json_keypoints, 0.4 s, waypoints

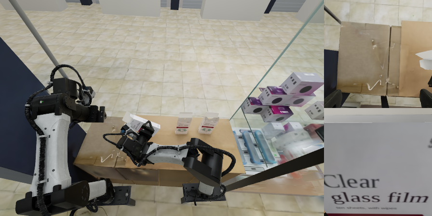R 298 59 164, 95 -13 -28, 18 -50 85, 81. L 281 279 305, 47 -2 -88, -3 -100 1, 94. Camera -73 -13 803, 62 -3 -78, -3 -100 1
{"right": {"points": [184.2, 74.8, 197.2, 289.3, 84.3, 121.1, 307.2, 33.4, 206.4]}, "left": {"points": [224.6, 281.6, 410.8, 278.9, 221.7, 305.4, 282.2, 335.6, 304.0]}}

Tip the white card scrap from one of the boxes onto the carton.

{"right": {"points": [188.6, 126.3, 191.1, 297.1, 123.4, 119.9, 309.3, 82.2, 209.3]}, "left": {"points": [224.5, 281.5, 410.9, 278.9, 221.6, 305.5, 282.1, 335.5, 304.1]}}
